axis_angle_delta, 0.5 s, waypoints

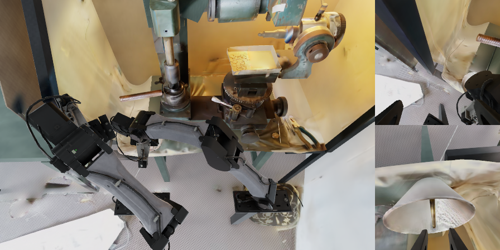R 241 219 84, 40 10 -91, 2 99 12, 27. L 138 334 322, 61 33 -71, 47 -88 0, 92. Camera -155 38 823, 53 1 -85, -1 -100 -2

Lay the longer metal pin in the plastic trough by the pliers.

right position: 1.3 -0.1 -2.6; rotation: -0.19 0.34 -0.92 0.8; gripper: 2.8
left position: 0.0 0.0 0.0; rotation: 0.59 0.45 0.67 0.1
